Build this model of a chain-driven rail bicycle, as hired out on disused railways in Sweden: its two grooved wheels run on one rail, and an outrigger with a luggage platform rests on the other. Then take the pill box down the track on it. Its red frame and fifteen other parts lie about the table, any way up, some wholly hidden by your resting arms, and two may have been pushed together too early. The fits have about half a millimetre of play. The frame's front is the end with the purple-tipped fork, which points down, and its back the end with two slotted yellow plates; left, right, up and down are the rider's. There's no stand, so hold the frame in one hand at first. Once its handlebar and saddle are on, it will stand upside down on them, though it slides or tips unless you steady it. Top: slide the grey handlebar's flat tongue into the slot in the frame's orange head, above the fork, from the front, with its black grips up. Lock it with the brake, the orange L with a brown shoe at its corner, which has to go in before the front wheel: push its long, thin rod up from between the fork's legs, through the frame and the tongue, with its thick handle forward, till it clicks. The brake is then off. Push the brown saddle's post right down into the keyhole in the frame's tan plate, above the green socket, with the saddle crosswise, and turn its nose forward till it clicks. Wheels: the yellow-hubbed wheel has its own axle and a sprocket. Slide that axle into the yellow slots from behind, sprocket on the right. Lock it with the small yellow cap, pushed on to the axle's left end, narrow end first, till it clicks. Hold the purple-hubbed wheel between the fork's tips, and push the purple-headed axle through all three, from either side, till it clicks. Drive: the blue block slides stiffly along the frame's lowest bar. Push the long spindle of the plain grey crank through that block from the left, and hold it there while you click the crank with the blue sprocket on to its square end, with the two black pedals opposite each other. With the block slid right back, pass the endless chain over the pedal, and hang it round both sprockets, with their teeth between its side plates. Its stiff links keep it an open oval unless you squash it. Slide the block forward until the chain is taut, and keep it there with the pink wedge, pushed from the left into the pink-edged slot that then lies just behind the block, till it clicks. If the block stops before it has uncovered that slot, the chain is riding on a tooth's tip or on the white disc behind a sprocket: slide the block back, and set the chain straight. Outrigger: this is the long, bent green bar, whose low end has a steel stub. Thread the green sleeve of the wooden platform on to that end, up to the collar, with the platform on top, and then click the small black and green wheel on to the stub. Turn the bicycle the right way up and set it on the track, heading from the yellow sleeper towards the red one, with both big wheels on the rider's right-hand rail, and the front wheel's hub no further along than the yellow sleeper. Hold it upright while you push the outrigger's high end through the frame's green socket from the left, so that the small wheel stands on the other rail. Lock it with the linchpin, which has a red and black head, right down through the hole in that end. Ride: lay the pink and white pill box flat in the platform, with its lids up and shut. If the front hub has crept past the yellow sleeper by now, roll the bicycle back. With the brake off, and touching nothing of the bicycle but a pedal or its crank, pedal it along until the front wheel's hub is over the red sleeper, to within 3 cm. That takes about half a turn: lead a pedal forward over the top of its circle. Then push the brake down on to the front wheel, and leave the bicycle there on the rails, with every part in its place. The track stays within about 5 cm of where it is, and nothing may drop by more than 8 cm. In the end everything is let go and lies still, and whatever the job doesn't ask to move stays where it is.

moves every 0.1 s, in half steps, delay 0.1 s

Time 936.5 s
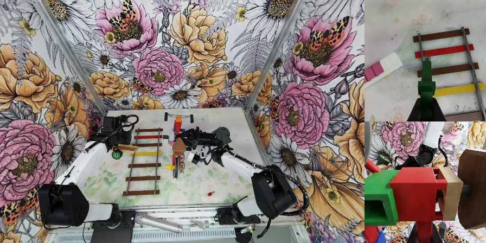C550 R499638341401486498514401494014 L432676367509580559598502482012

L641350430521600476490
L636348417525598475490
L624350404526594473490
L616350398527590470490
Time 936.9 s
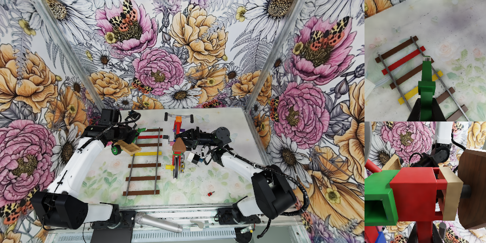C550 R499638341401486498514401494014 L451660360541576550581495441012

L604360392529584468490
L595372389531580467490
L588408386532578465490
L582438388533576460490
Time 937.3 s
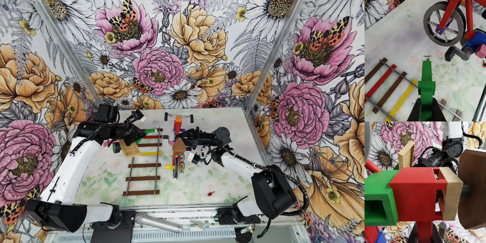C550 R499638341401486498514401494014 L464645348565567535553492416012

L574472396533572460490
L566498404533566460490
L557496423535556460490
L547486436537550461490
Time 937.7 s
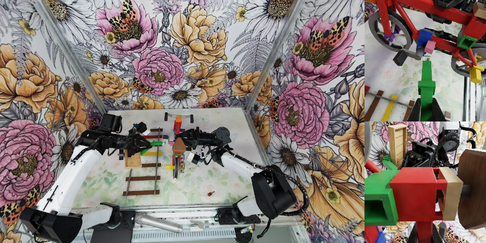C550 R499638341401486498514401494014 L473649334581556517526492404012

L537466453536540464490
L531458461533532467490
L524454471526524473490
L518452475523520477490
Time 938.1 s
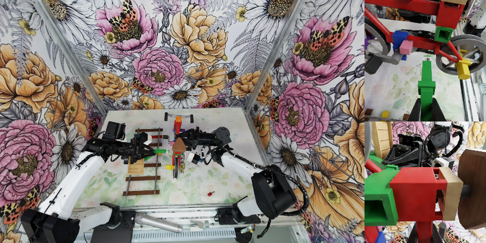C550 R499638341401486498514401494014 L477653329587548509512497401012

L515450479520516480490
L513454480516514481490
L513454480516514481490
L513456480514512482490
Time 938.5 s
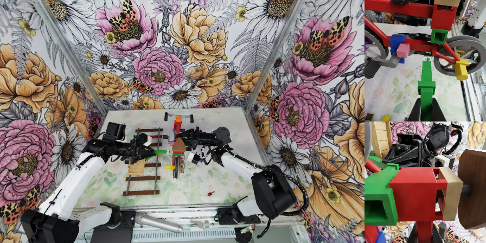C550 R499638341401486498514401494014 L477653328589546509510500400012

L511460480512512484490
L509470485507508488490
L506484492502506491490
L503492497
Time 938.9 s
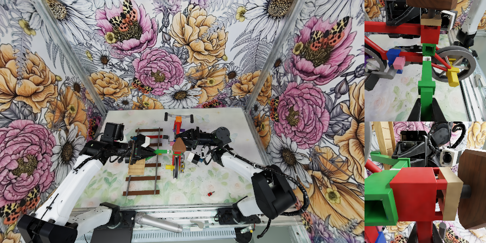C550 R499638341401486498514401494014 L479648326592539507506505400012

hold
hold
hold
L499502502
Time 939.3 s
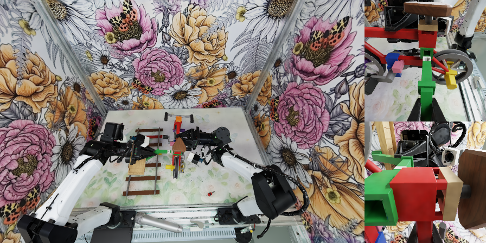C550 R499638341401486498514401494014 L479647325593537506504505400012

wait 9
L503504503501502502490
L505504505
L508502506501504502490
L509498504502506501490
L507496502502506501490
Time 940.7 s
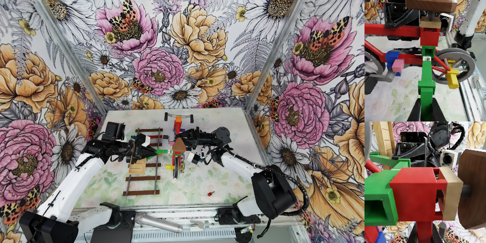C550 R499638341401486498514401494014 L480648326592538505503504400012

L504496499
L503498495
L503498495
L503496495
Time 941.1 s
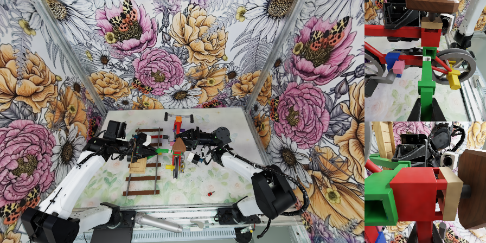C550 R499638341401486498514401494014 L480648327592539503502504400012

L501496498
L499496498
hold
hold
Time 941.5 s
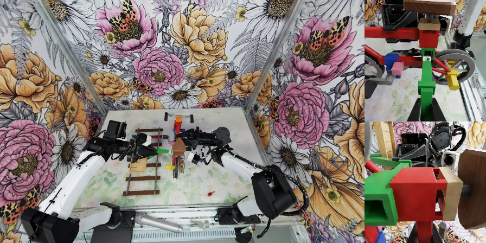C550 R499638341401486498514401494014 L480648326592539503501505400012

hold
L502498499501500498490
L503498497
L503498497
L503498497501500496490
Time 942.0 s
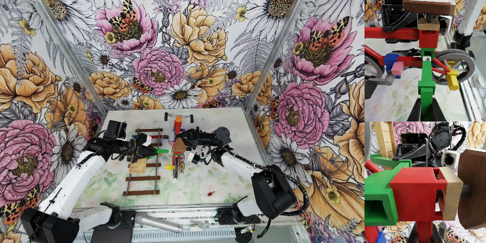C550 R499638341401486498514401494014 L481648326592539503501505400012

hold
hold
L501500496
L500502494
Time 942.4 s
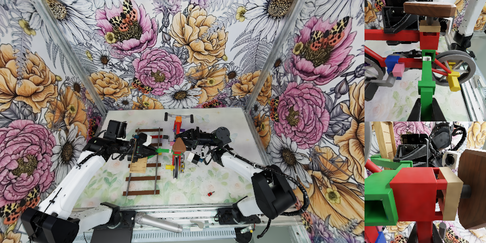C550 R499638341401486498514401494014 L481647327592538503501506400012

L500502494
L501502496
hold
hold
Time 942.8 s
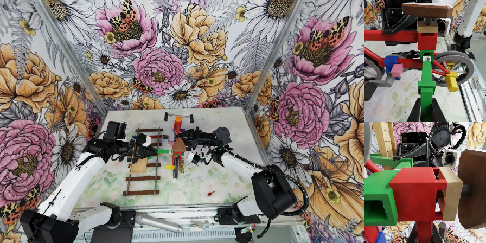C550 R499638341401486498514401494014 L481647326593537503501506400012

hold
hold
L502502499
L504502501
L511504501
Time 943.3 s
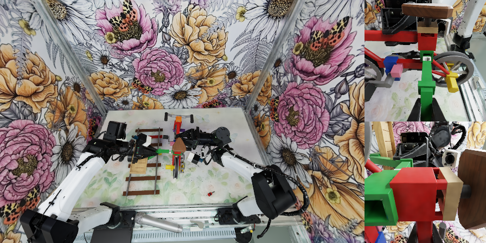C550 R499638341401486498514401494014 L481647326593537503501506400012

L513504503
L515504502
L516504504
L513502503
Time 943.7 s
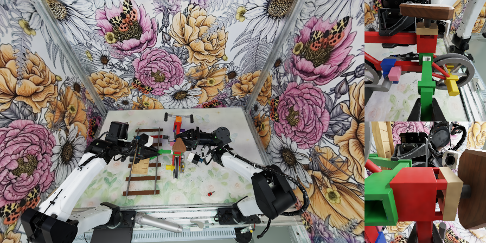C550 R499638341401486497514401494014 L483648326593536502500505400012

L509500504
L505500503
hold
hold
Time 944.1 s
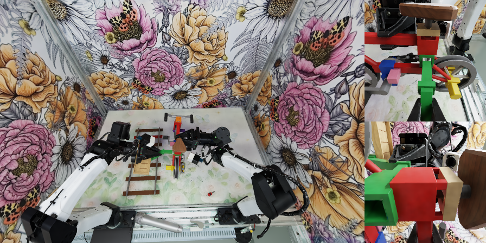C550 R499638340401486497514401494014 L485648326593536502500504400012

hold
hold
hold
hold
